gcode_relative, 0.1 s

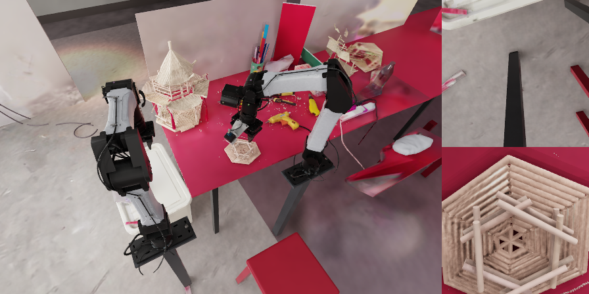R 198 -114 119, 4 3 -100, 93 35 5, 60. L 268 253 176, -1 0 -100, -22 -97 0, 32. Camera -323 254 836, 56 -28 -78, -46 -89 0

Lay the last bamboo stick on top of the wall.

T1 G91 G1 X4.3 Y1.4 Z3.0
T2 G91 G1 X0.0 Y0.0 Z0.0 A0.0 B0.0 C0.0 S33.3
